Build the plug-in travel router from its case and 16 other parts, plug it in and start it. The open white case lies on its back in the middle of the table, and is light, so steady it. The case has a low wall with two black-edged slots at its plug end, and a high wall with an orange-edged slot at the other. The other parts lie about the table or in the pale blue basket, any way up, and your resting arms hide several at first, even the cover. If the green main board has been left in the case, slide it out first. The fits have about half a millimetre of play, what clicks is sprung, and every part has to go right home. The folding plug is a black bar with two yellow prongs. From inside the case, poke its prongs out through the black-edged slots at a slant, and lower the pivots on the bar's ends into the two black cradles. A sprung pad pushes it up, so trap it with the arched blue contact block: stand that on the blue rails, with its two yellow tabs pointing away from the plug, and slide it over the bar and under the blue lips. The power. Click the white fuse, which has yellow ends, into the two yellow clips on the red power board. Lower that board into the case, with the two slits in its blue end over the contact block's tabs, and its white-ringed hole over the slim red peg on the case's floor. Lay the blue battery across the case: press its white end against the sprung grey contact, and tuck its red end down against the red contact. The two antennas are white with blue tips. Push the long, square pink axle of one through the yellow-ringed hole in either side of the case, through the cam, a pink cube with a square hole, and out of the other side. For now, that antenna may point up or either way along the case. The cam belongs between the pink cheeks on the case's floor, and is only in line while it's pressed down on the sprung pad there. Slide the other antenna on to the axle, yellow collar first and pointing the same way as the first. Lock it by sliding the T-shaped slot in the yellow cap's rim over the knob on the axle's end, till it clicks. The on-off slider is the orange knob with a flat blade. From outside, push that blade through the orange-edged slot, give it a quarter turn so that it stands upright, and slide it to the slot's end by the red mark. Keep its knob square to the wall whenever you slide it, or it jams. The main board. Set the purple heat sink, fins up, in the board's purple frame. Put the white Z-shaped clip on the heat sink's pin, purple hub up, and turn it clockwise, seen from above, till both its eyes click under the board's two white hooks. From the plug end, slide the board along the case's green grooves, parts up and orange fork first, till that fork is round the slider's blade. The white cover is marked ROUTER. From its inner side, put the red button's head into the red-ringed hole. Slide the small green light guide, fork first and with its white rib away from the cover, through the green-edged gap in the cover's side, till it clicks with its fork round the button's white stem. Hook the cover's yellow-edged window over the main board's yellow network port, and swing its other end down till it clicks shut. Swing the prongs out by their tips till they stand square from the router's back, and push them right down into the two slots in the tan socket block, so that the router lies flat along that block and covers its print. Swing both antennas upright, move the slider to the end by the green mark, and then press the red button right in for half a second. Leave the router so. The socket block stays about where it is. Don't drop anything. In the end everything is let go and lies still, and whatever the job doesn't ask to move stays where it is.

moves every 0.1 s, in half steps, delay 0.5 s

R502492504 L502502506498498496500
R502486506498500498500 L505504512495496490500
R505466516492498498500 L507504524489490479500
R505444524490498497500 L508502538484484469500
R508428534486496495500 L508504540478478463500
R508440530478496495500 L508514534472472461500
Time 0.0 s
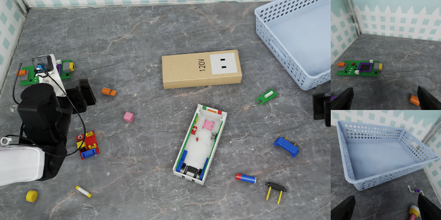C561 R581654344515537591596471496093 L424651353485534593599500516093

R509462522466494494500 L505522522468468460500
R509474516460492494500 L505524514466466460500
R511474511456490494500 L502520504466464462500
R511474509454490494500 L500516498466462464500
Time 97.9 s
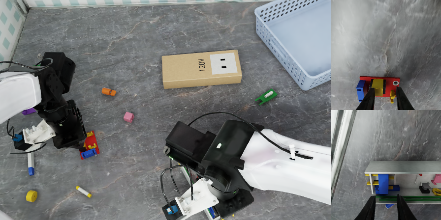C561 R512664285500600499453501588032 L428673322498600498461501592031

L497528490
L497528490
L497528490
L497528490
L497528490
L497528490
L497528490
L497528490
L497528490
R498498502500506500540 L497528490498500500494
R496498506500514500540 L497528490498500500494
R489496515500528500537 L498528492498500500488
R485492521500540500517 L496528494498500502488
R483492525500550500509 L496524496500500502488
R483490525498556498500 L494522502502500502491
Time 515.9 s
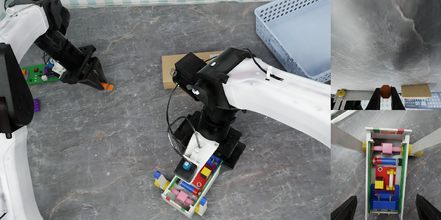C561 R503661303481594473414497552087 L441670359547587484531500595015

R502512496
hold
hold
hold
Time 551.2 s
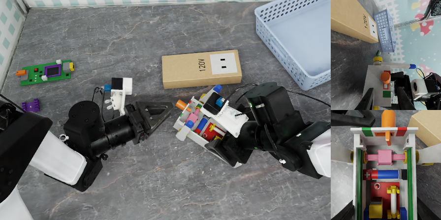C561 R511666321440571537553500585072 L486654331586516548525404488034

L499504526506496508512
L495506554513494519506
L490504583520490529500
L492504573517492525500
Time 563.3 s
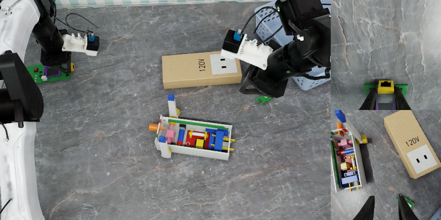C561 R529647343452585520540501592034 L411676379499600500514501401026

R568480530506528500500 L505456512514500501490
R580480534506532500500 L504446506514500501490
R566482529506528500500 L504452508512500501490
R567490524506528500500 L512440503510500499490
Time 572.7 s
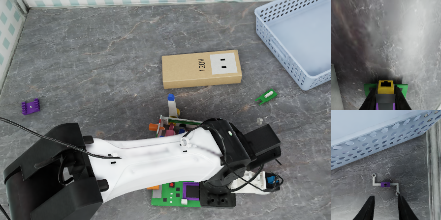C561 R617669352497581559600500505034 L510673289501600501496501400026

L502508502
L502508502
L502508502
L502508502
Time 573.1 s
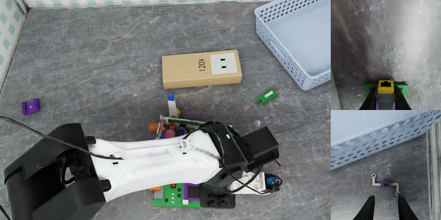C561 R617669352497581559600500505034 L510675289502600501496502400026

L502508502
L502508502
L502506502
L500506502
L500504500
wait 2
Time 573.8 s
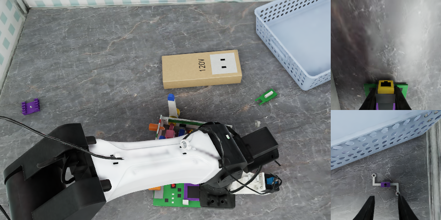C561 R617669352497581559600500505034 L510675289503600502496502400026

hold
L500500500500500500515
L500500500500500500515
L500498500500500500511
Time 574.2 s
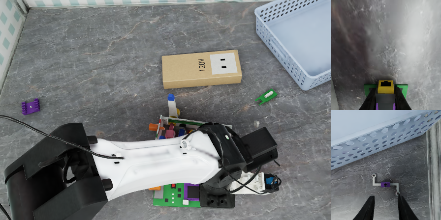C561 R617669352497581559600500505034 L510676289503600501496501400026

L498492500
L498490500
L498492500
L500490502
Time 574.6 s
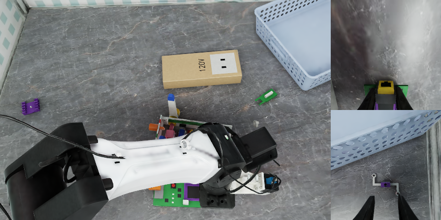C561 R617669352497581559600500505034 L510677289504600501496501400034

L500490502
L500478502
L500464502
L506444502500498496500
L518426501499496490500
L536422502495490476500
L552426501488484467500
L559434509482478459500
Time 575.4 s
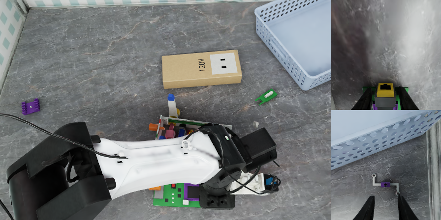C561 R617669352497581559600500505034 L510677289503600500496500400040

L567438516480474455500
L570434528479472451524
L574426538481470447524
L569418552483468445513
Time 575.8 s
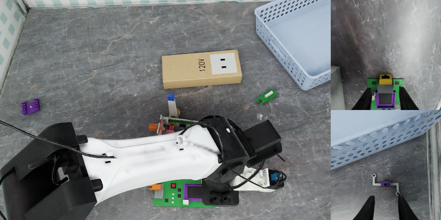C561 R617669352497581559600500505034 L512670289507600499497499400040

L562412565485466445500
L548412576489466449500
L536414582491468452500
L530422571496474460500
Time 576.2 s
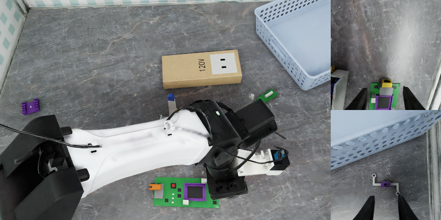C561 R617669352497581559600500505034 L518665292523597490509488401057

L518428573498474464500
L508430576500474466500
L500430584500472466500
L489436587502472470500
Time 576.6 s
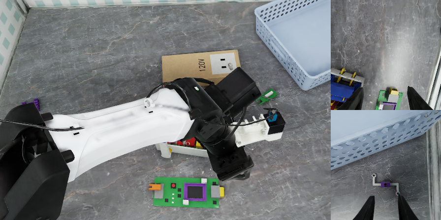C561 R617669352497581559600500505034 L522659302543590488523477405064

L482442583505472474500
L478446579505474476500
L487452557505480480500
L479456555505480482500
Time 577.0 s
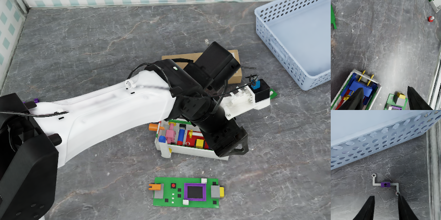C561 R617669352497581559600500505034 L521654314554584493534470411064

L471460558505480484500
L459462566507476484500
L469466556507480486500
L467470552507480488500
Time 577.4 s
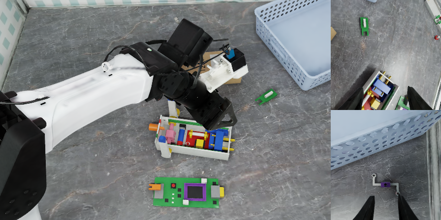C561 R617669352497581559600500505034 L515650327561579501545467417064

L463470552507480488500
L451472559507476490500
L461470550507480490500
L457470548508480492500
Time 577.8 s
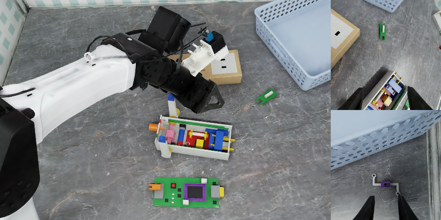C561 R617669352497581559600500505034 L508649336563577508553465423064

L452474547510478493500
L441476553510476493500
L452476545510478495500
L448478547510478497500
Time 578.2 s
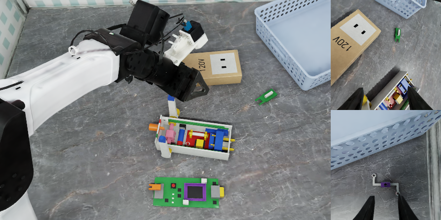C561 R617669352497581559600500505034 L500649344562577515561464430064

L444480543510478497500
L430484548510474499500
L442482541510478499500
L442482539510476501500
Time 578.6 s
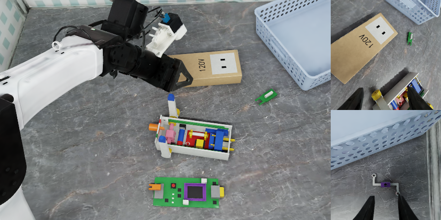C561 R617669352497581559600500505034 L491649350561576521568463437064

L440484537510476501500
L426486540510474503500
L438484535510478503500
L434486534510478503500
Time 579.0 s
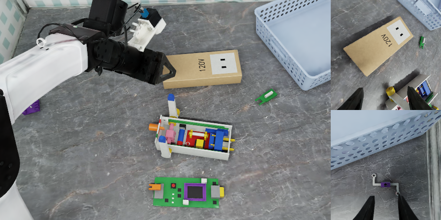C561 R617669352497581559600500505034 L481650356557577527575464445064

L433488528510476505500
L421492528508474506500
L435486527510478505500
L433486526510478507500
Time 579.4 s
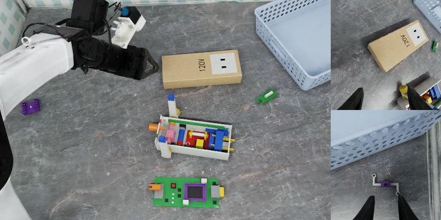C561 R617669352497581559600500505034 L471652360552579533582465454064

L431490522508478508500
L417494520507474510500
L431490520506478508500
L431494514507478510500
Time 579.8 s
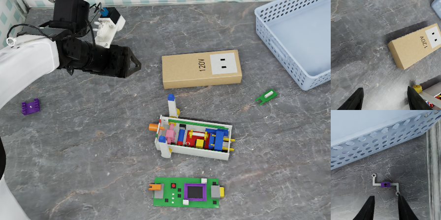C561 R617669352497581559600500505034 L459654363545581537587468464064

L428498508505478510500
L416502504503474512500
L428494508505478510500
L430494504505478512500
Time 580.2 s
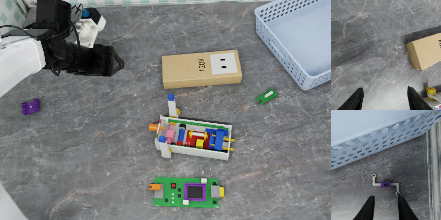C561 R617669352497581559600500505034 L448656365538583541592471474064

L428498496501478512500
L415502493499474514500
L428498496501478512500
L429502488499478512500
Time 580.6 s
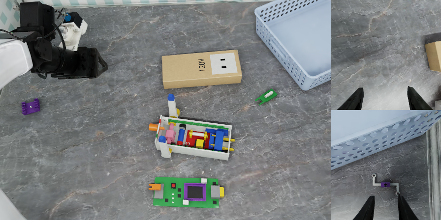C561 R617669352497581559600500505034 L436658365530585543596475484064

L429504482497478512500
L417508476495476514500
L431500484499480514500
L433502480497480514500
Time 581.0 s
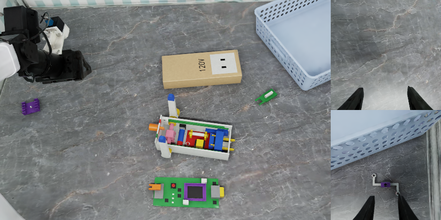C561 R617669352497581559600500505034 L425660364521588544598480495064

L432504474495480516500
L424506468493480516500
L430502472495482514500
L442500473495484514500
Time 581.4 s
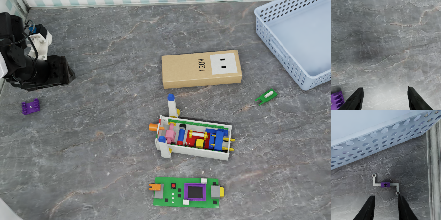C561 R617669352497581559600500505034 L414663361512590541599484506064

L455498476497488514500
L459500476495490512500
L461496478497490512500
L463494484499492512500
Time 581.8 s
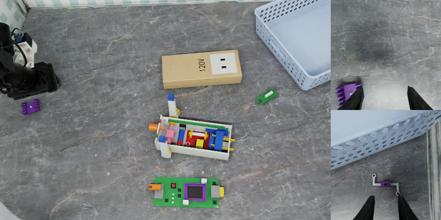C561 R617669352497581559600500505034 L404666357503593538598490516064

L471494486499494510500
L475492489499494510500
L479490491500496508500
L481492491500496508500
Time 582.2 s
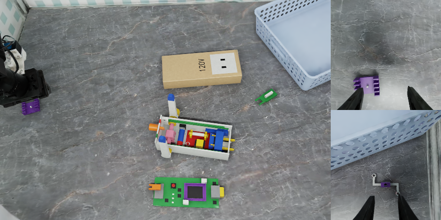C561 R617669352497581559600500505034 L397668353497594534597495523064

L479492491500496508500
L477494489500494508500
L481492491500496508500
L486492495500496506500
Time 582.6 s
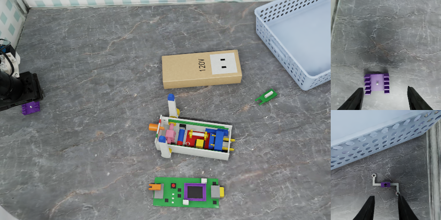C561 R617669352497581559600500505034 L394669351494595531597498526064

L492490498502498506500
L492488498502498506500
L492488500502498506500
L492488500502498506500
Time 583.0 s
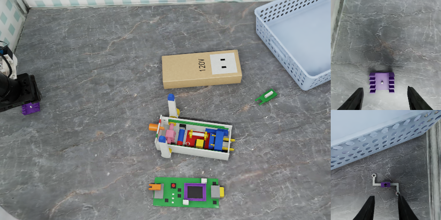C561 R617669352497581559600500505034 L392669350492595530596499528064

L494488500
L496490500
L498494500
hold
hold
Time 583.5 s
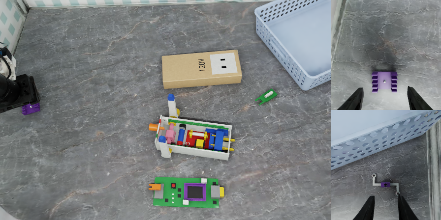C561 R617669352497581559600500505034 L391670349491595529596500528064

hold
L504508504498502498500
L506514504494502496500
L508524504486502495500
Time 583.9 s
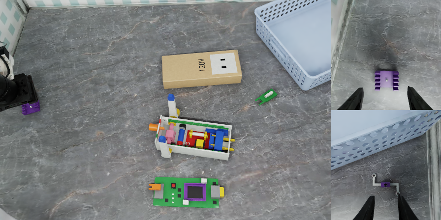C561 R617669352497581559600500505034 L390668349489595530596502529064

L508532504482502493500
L506538504477500491500
L506532500482500493500
L506528498484500493500
L506526498484500495500
L506530500484500493500
L506532500482500493500
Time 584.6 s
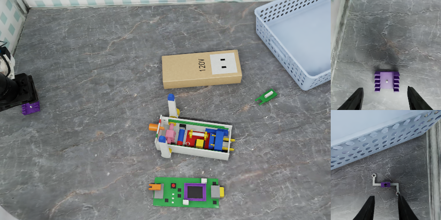C561 R617669352497581559600500505034 L390670349490596526596502529064

L508532496482500493500
L506524498486500495500
L506520498490500495500
L506516498492500496500
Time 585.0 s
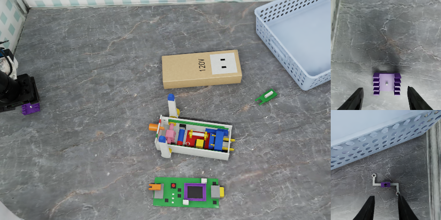C561 R617669352497581559600500505034 L390672349492598520596502529064

L506516500494500496500
L506516502494500496500
L506516502494500496500
L506514500494500496500
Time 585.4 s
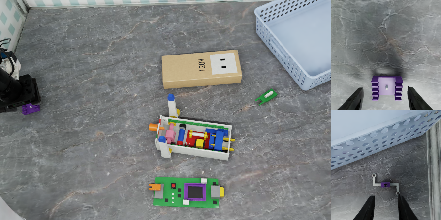C561 R617669352497581559600500505034 L390674349494599515596501528064

L506508500
L504502500
hold
hold
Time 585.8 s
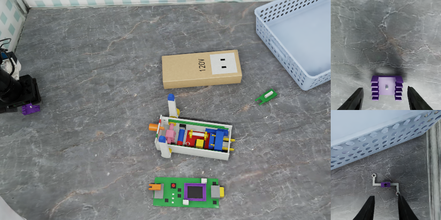C561 R617669352497581559600500505034 L390675349495599514596501528064

hold
L500500502500500500494
L500500502500500500494
L500500500500500500488
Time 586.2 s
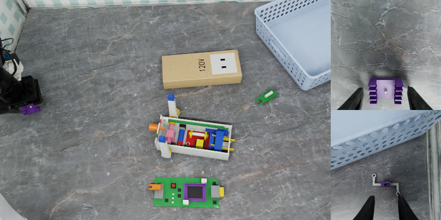C561 R617669352497581559600500505034 L391676349495599512596501528064

L500500500500500500488
L500500500500500500488
L500500500500500500488
L500500500500500500488
L500500500500500500488
